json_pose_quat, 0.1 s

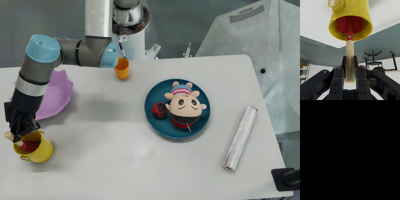R 738 8 184, 69 -18 -70, 26 96 1, 18. Camera 792 470 887, -42 -18 -89, -41 91 1
{"arm": {"position": [0.738, 0.008, 0.184], "rotation": [0.382, 0.124, 0.915, -0.049], "gripper": 0.018}}

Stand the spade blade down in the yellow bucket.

{"arm": {"position": [0.738, 0.008, 0.178], "rotation": [0.381, 0.124, 0.915, -0.048], "gripper": 0.057}}
